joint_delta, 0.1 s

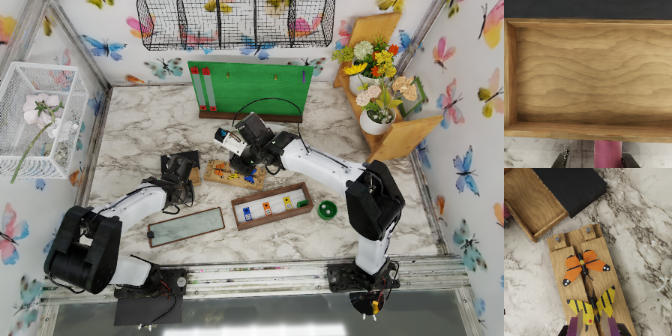R joints 41 110 85 -31 -10 -12, 334 59 115, 27 51 -82, 87 -50 -3, 30. L joints -21 85 37 -24 -12 -29, 273 243 15, 37 9 -93, 17 -98 -3, 33. Camera -91 16 901, 45 -1 -89, -3 -100 0

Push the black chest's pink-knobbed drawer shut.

R504513518487520496499 L519512528516514532501
